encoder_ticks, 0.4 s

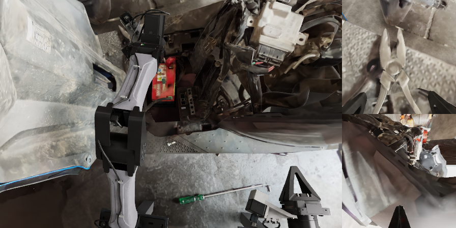R joints 13 6 18 -23 8 -84, 221 -174 215, 97 10 -20, 21 -7 98, 0. L joints -2 143 113 -28 -25 -39, 593 266 17, 48 42 -77, 68 -73 3, 87. Camera 229 69 785, 17 8 -98, 11 -99 -6
2200,2119,2258,1784,2134,1097,0,2027,3671,3332,1724,1759,1607,87

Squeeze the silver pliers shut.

2200,2119,2258,1784,2134,1097,0,2027,3672,3329,1721,1759,1607,48
